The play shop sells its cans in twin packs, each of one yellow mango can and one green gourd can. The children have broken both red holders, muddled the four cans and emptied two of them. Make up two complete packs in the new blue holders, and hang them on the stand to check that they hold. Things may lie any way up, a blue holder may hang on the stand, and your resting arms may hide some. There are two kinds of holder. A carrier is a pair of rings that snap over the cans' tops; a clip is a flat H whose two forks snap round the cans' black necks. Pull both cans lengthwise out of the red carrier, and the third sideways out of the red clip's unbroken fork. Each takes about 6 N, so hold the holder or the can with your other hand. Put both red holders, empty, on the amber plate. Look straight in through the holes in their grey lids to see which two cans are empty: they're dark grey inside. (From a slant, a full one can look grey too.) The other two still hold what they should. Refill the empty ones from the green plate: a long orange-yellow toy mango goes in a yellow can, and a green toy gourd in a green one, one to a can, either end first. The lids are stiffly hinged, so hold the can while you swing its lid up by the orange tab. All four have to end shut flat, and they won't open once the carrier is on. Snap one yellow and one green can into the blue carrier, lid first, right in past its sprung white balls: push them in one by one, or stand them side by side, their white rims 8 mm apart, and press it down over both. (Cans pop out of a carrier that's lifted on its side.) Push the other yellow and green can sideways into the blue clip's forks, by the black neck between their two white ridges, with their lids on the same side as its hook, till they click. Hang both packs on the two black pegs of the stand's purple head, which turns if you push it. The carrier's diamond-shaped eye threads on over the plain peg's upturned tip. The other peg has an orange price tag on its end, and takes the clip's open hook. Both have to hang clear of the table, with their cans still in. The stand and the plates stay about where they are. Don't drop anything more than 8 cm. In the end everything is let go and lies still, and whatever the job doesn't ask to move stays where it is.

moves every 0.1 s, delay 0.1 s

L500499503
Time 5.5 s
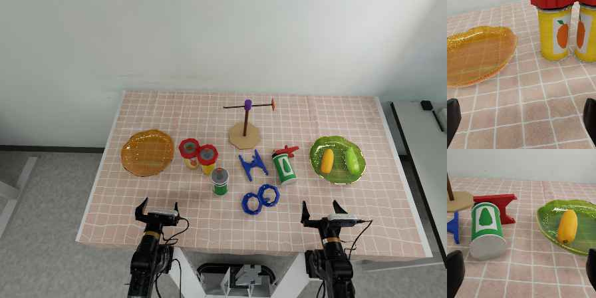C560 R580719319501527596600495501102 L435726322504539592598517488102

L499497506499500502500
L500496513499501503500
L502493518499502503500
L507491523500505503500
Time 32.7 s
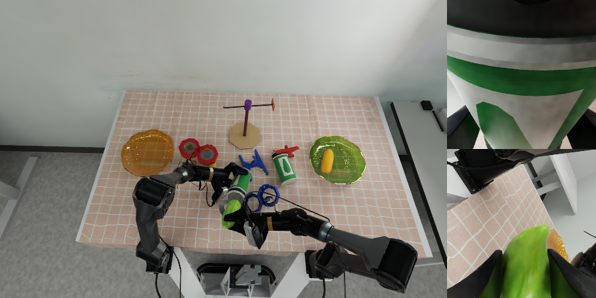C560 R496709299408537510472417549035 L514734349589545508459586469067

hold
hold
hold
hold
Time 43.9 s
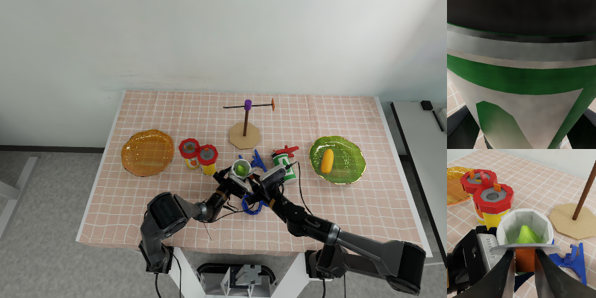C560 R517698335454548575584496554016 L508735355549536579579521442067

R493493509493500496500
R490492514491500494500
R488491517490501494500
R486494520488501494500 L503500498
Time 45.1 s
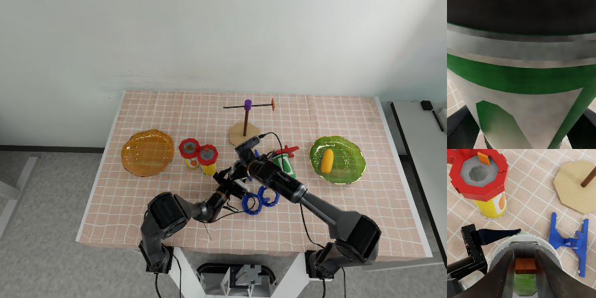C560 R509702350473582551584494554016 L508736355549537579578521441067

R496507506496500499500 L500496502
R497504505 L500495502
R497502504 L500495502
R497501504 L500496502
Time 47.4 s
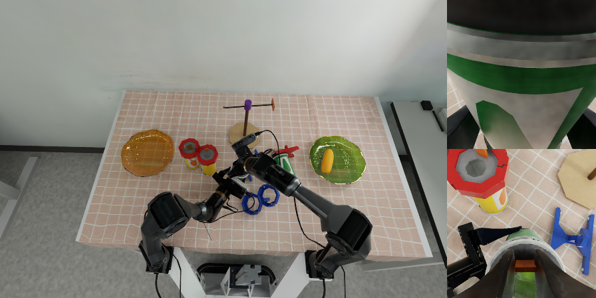C560 R507705352475585545584496554023 L508736355549537579579521442067

R502502499499500499540
R503504497499501498540
R502502495499500499530 L496505502
R501500494499500499514 L494512500496498502490
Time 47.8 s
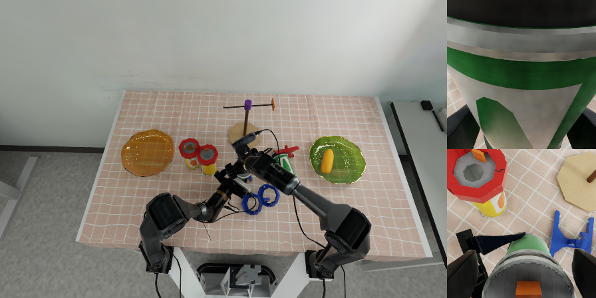C560 R507705353475585546584496554078 L510733355551532580578522441067

R501498496 L493515499495498502490
R501497497 L494514499495498502490
R500496498 L494513499496498502490
R500496498 L495511499497499502490
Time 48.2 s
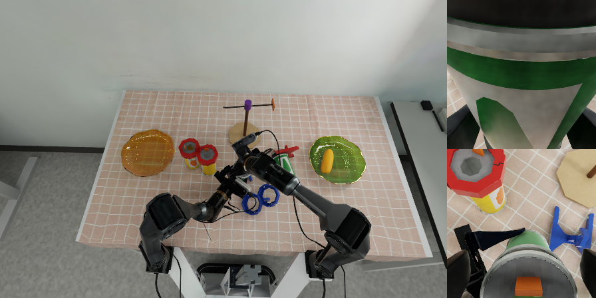C560 R508706352476586545584496554092 L510733355551533579578522441067

R500496499 L496508500
R500497500 L497505499
R504486494 L498503500
R507475488
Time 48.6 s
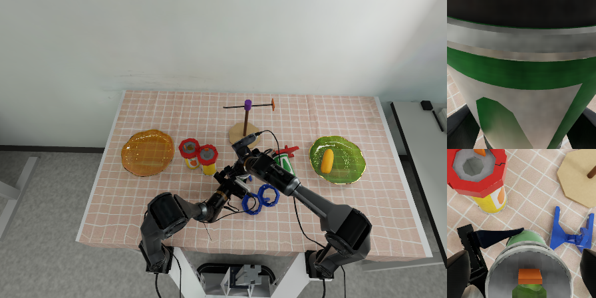C560 R508705351476586545584496554092 L509735355550535579578522441067

R518477485499494503500
R526484485498488506500
R535499491500484510500
R538508497504484514500
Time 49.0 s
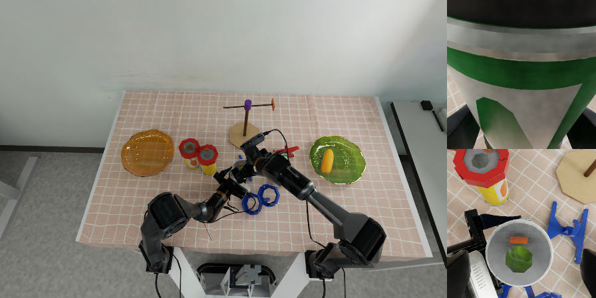C560 R515699346470586542580499559092 L509736355550536579578522441067

R545510513513492513500
R552508526520500510500
R558507540525510503500
R562507547526516497500
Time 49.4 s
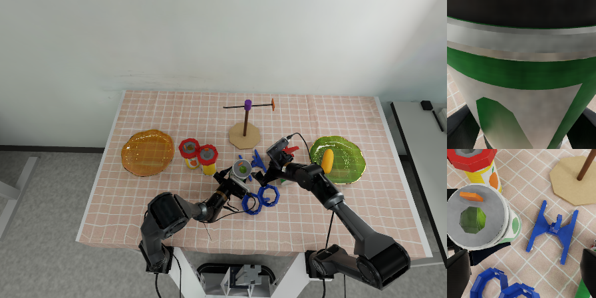C560 R531703348457576549576500565092 L509736355550536579578522441067

R553502552526517494500 L502485506499501494490
R545497555526516491500 L504470511498503489490
R526491550525509494500 L502448520498505483490
R511491544524503497500 L501429526499506480490
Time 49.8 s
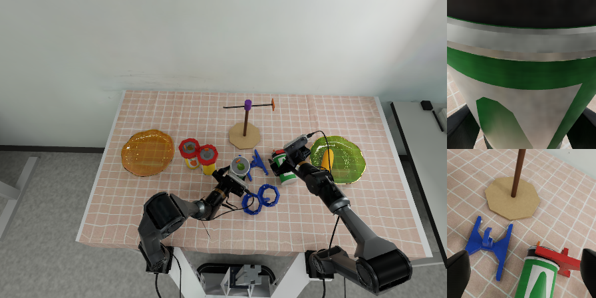C560 R547704361472564572584481551092 L508734356551536578579517441067

R489494534521493501500 L492424536502504481490
R474496528518486504500 L485426542505502483490
R451503522512477507500 L477437550507501486490
R433510517507470509500 L473446556508500487490
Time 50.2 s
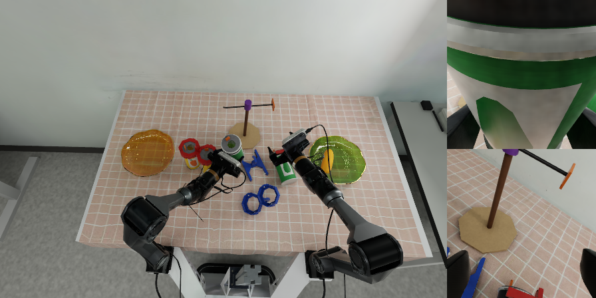C560 R546702375469544584581466548092 L505712371559524577579498439067

R423516513502469510500 L466454558508501489490
R421519511499470511500 L461462558507502491490
R422526504496470511500 L452469553505503493490
R424532498494470510500 L447474548504504495490
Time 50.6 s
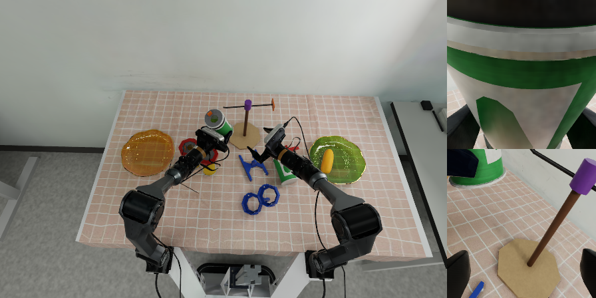C560 R523708381440538570564471571092 L492700391560513579580491440067

R429538488491470509500 L440484542501503498490
R433543481489470509500 L437493538498503500490
R442545473487471508500 L444513536494501504490
R449546468487472507500 L451530536491500507490
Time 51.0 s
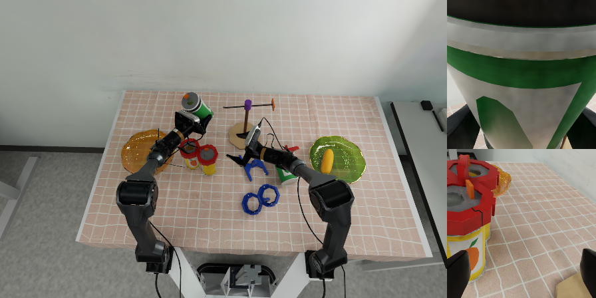C560 R500722379417537543539484590092 L471698407562512578579488440067

R462538470488477505500 L471548535490498511490
R472530473490482504500 L487559534490498513490
R485516483493490504500 L497566532491497515490
R493506492496495503500 L500568531492497516490
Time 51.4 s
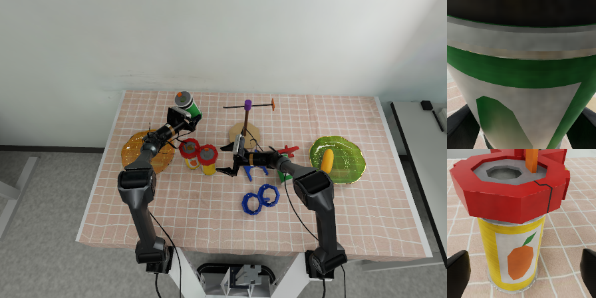C560 R487735370408537517517497598092 L461717418558529576581489442067

R497501497498498503500 L502563526493497516490
R498499499 L502557522495498515490
L502544516498499511490
L501533511501500507490
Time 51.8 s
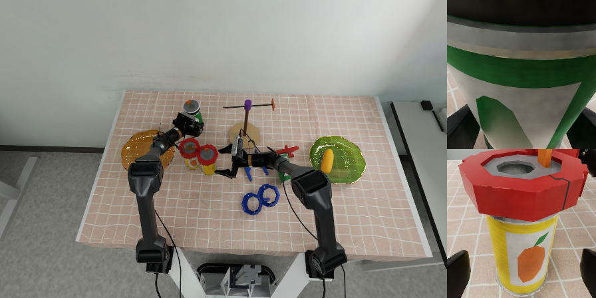C560 R486736369408536514515498599092 L461739424552545573583494445067

L501519508503500504490
L502509508504499502490
L503498508504500501490
L503496506503500501490
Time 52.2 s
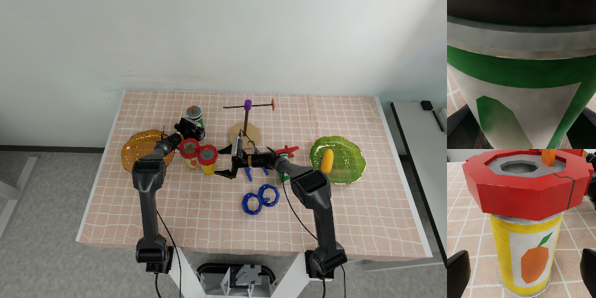C560 R486736368407535513513500599092 L460751425549548573583498445067

L504496505
L504495504
L504495504
L504496504
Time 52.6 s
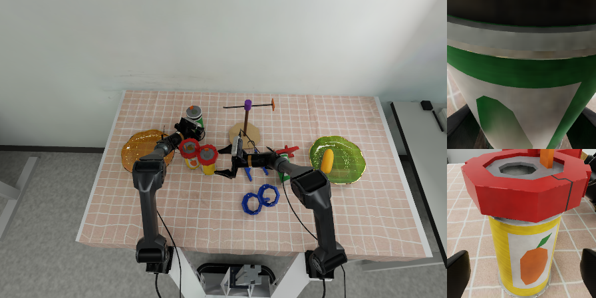C560 R486736369407534513514500599092 L460751426549548573583499445067

L503496504
L501496503
L500496502
L499496502
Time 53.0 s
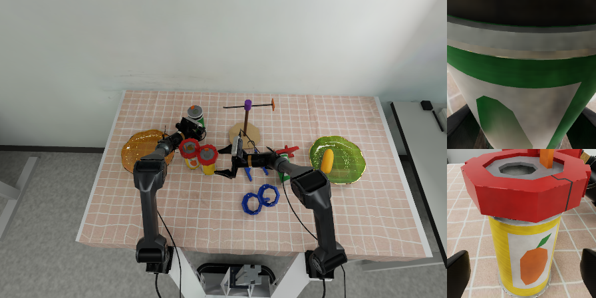C560 R486736369407534513514500599092 L462751426549548573583499445067

L499497501
L499497501
L500497501
L500498500
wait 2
L500499500500500500522
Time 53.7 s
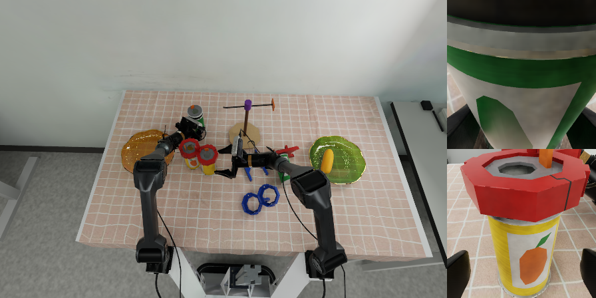C560 R486736369407534513514500599092 L461751427549547573583500445067

L500499500500500500522
L500499500500500500518
hold
L500503499
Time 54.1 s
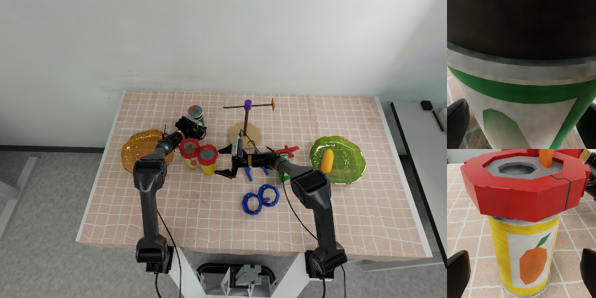C560 R486736369407534513514500599092 L461749427549547574583500445087

L500503499
L500503499
L493497489
L486491480
L484477476501498501500
L481466478503496502500
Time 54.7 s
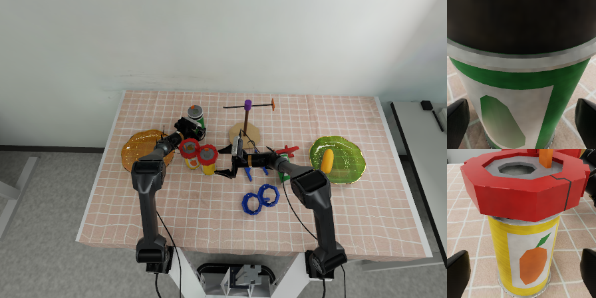C560 R486736369407534513514500599092 L460747424549547574583500444087

L489447488506493504500
L496434496508490506500
L496428495508486507500
L499428490507484508500
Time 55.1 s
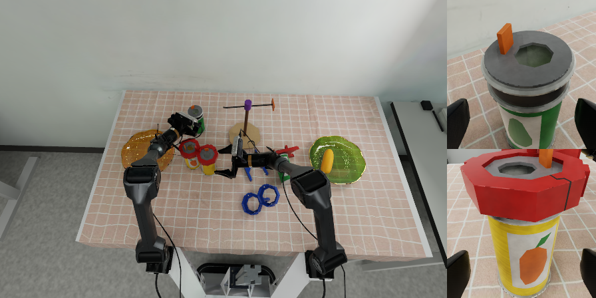C560 R486736369407534513514500599092 L457727421541542581587509452087

L497438474503482510500
L493446460499480511500
L495469442490482511500
L498488430482485509500
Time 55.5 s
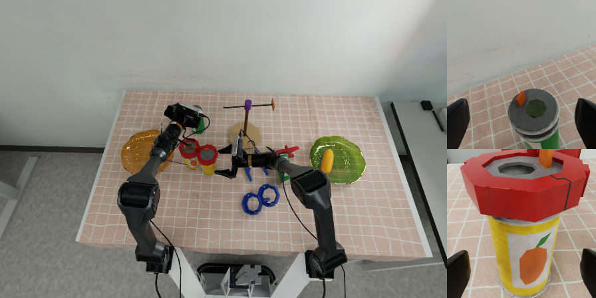C560 R486736369407534513514500599092 L457704415523538590592520467087

L503510423475492504500
L507525421471497500500
L516533423470503494500
L522536427471506490500
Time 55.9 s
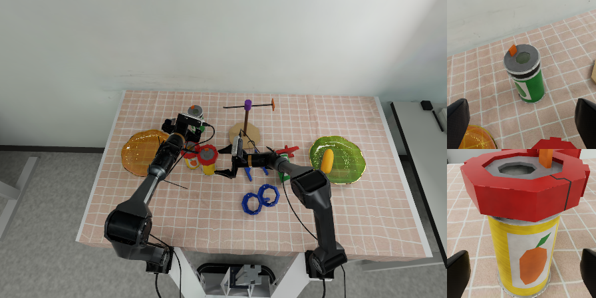C560 R486736369407534513514500599092 L457700389510559580594520473087

L523529441477508490500
L522522453482508491500
L513514472489506495500
L506510485494503498500
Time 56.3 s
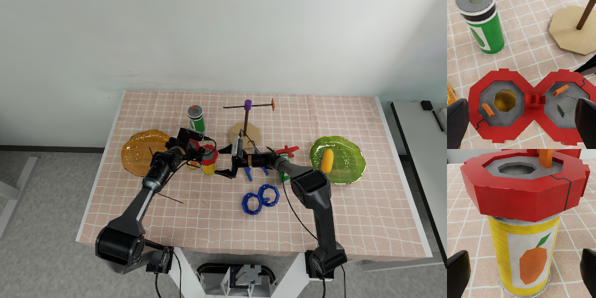C560 R486736369407534513514500599092 L464706370523574563593502464087

L501508493497501500500
L499508496
L499507496
L500507497
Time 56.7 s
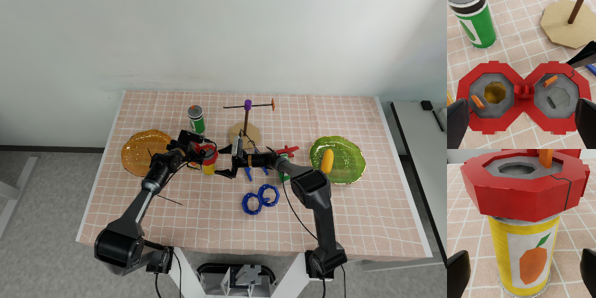C560 R486736369407534513514500599092 L464707368525576561593500462087

L500505498
L500503498
L500502499
L500502499
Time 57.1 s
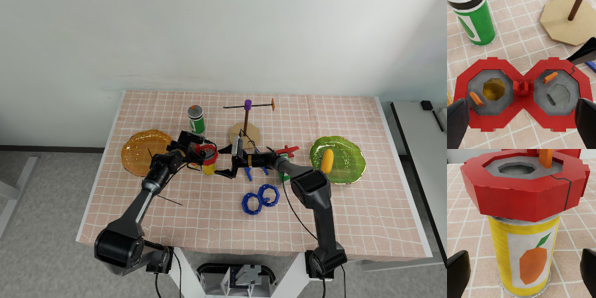C560 R486736369407534513514500599092 L464708368524576560593500462087

hold
hold
hold
hold
R491501500 L499500500500500501460
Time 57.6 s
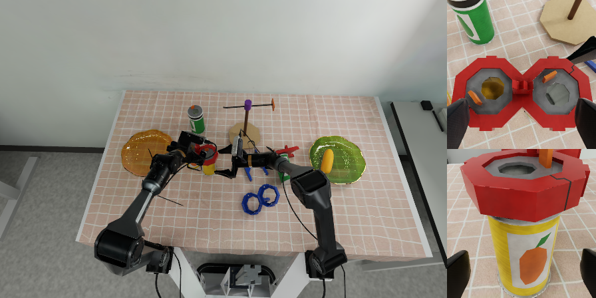C560 R486736369407534513514500599092 L465708367524576560593500462087

R482503501500502500500 L500500500500501501460
R477505501 L500500500500500500460
R474508500 L500500501500500500477
R476509501 L502507507500500500490
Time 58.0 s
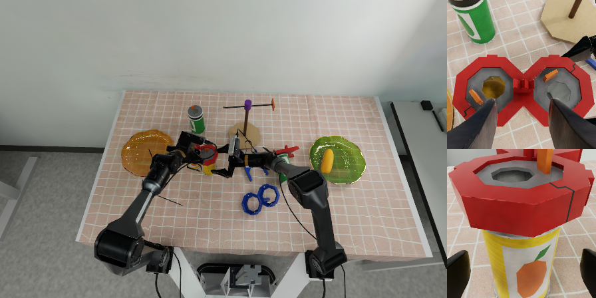C560 R481737370407533514515500599092 L464709367524577559593501462038

R477509502 L504514512500500501500
R485506502 L506518517
R492504501 L506519518
R497503500 L505518518
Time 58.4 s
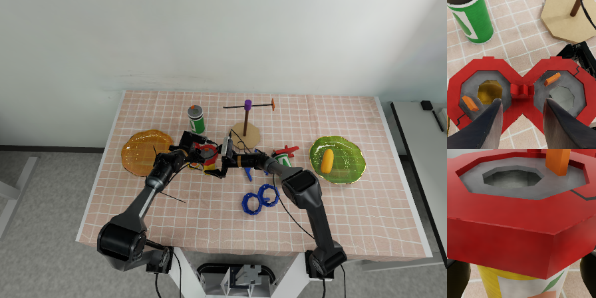C560 R475739370407533514515500599092 L466713370524577559592501462032

R498502500 L505517518
R498502500 L504511513
R499502500 L503505508
R499501500 L502501505
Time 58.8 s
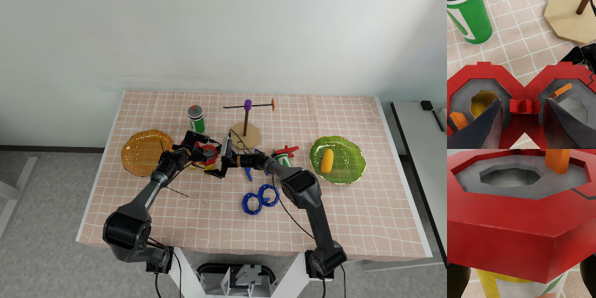C560 R475739371407534515516500599092 L467718374523578559593501462032

L501500504
L501500504
L501500504
L501500504
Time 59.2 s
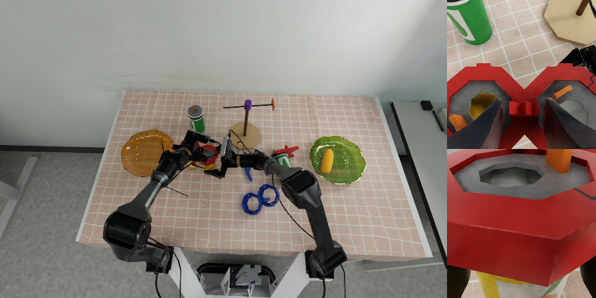C560 R475739371407534515516499599092 L467718374523578559593502462032

L501499503
L501498502
L500498501
L500498501
L500498501
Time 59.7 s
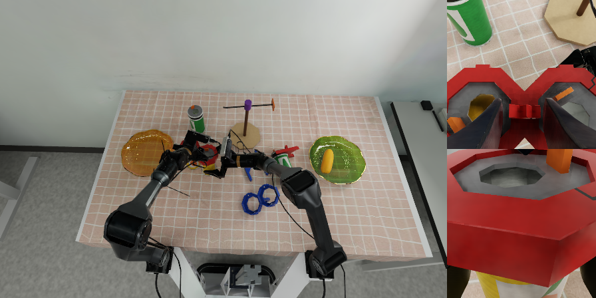C560 R475739371407534515516499599092 L467718374523577559593501462032

hold
hold
hold
hold
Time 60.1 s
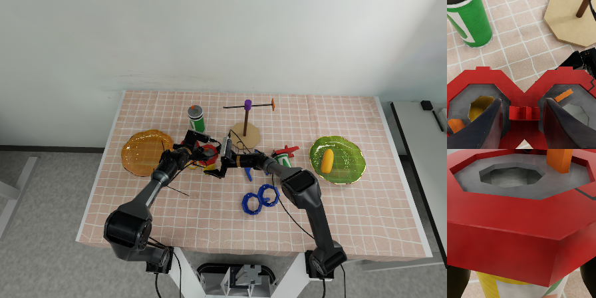C560 R475739371407534515516499599092 L467718375523577559593501462032

R500500500501500500460 L500500500500500500468
R500500500501500500460 L500500500500500500468
R500500500500500500460 L500500500500500500479
R501500500500500500460 L500501499499500500479
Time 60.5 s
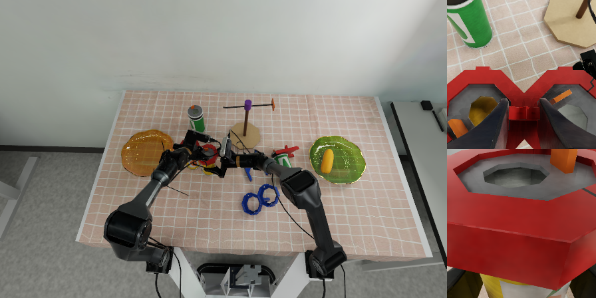C560 R474739370407534515516500599067 L467718375523577560593501462022

R501500500500500500460 L500500499499500500479
R500500500500500500460
hold
hold
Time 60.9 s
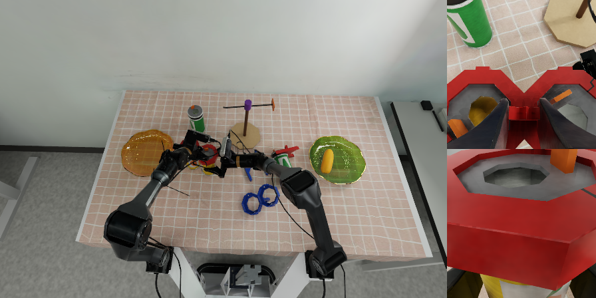C560 R474739370407534515516500599067 L467718375523577559593501462022

hold
hold
R501504499 L500495501501500500490
R502508499499500498490 L500490502502500499490
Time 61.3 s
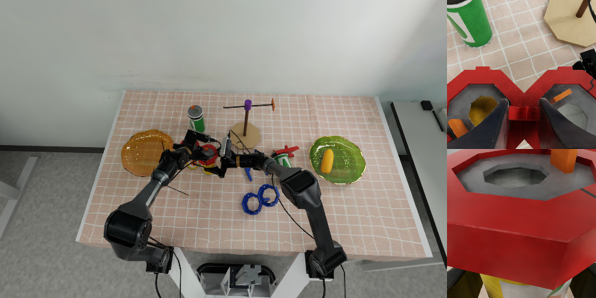C560 R474739370407534515516500599067 L467718375523577559593501462022

R503512498 L500482503503500499490
R504516498498501497490 L500475504505500499490
R504516498498501496490 L501470504505499498490
R505517499497501496490 L501465505506499498490
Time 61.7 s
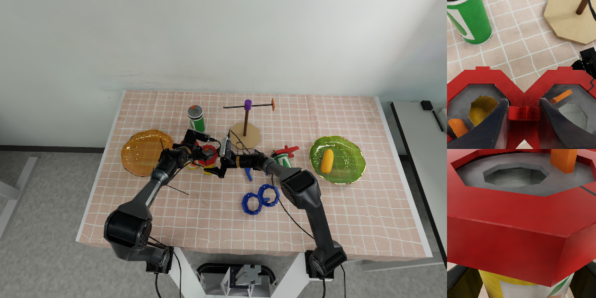C560 R474739370407534514515499599067 L467717374523579557592501462022

R505517500497502496490 L501461505507499498490
R506517500497502496490 L502457506509499497490
R505513501497502497490 L501461504508500498490
R504508501499501498490 L499471501504500500490
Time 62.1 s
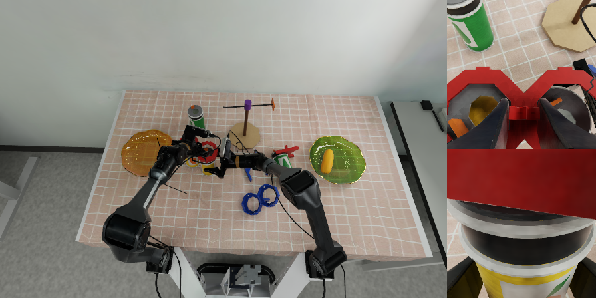C560 R474739370407534515515500599067 L467710375524578558593500463022

R503504501500501499490 L498479500
R502501501 L497482500502500501490
R502500501500500500490 L498483501
R502500501 L498484502503500500490
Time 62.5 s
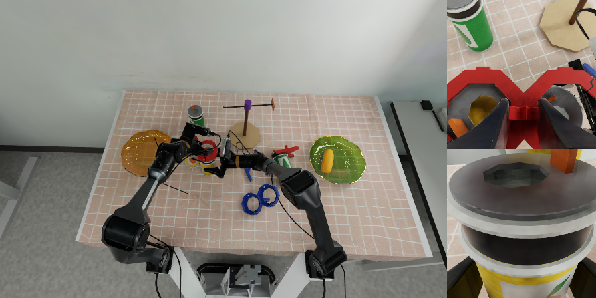C560 R474739370407534515516500599067 L467708374523579556592500462022

R502499501 L498485503504500500490
R502500501 L498486504505500500490
R502500501 L498486504505499500490
R502500501 L498486504505499500490
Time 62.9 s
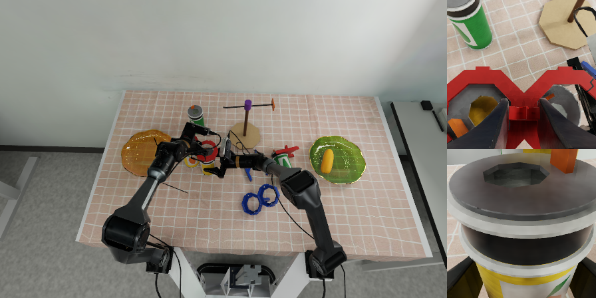C560 R474739370407534515516500599067 L468707373523580555592500462022

R502500501 L498487504505500500490
R502500501 L499490503504500500490
R502500501 L500494503
R502500501 L500497502
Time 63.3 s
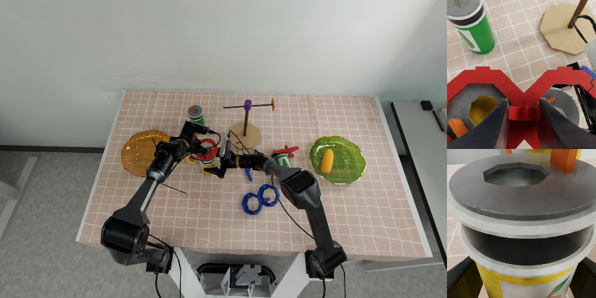C560 R474739370407534515516500599067 L467704374523578558592501462022

hold
hold
hold
hold
R500500500501500500526 L498504487498505501490
